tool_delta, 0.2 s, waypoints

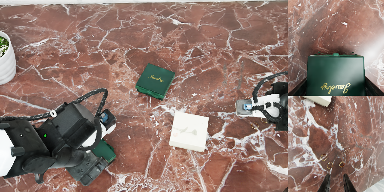R 288 633 378, -19 88 43, -2 -45 89, 23. L -130 683 288, 25 90 36, 69 10 -72, 84. Camera 727, 0 83 55, 100 0 0

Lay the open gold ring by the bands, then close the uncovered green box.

R500500500500500500501 L500500504494507497498
